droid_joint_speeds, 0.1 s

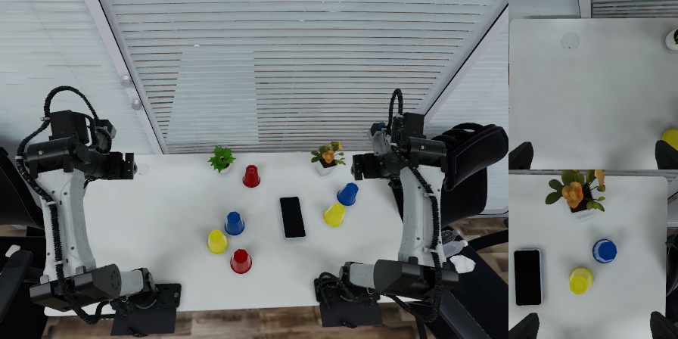R joints -12 75 93 -83 -5 -12, 269 -352 285, 44 0 -90, 1 -100 1, 89. L joints 13 77 99 -85 7 12, 273 353 309, 48 -1 -88, -1 -100 1, 94. Camera -151 8 926, 56 -4 -83, -4 -100 2

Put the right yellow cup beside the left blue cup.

[0.22, -0.47, -1.16, 0.67, 0.13, 0.26, 0.11, 0.00, 0.00, 0.00, 0.00, 0.00, 0.00, 0.00]
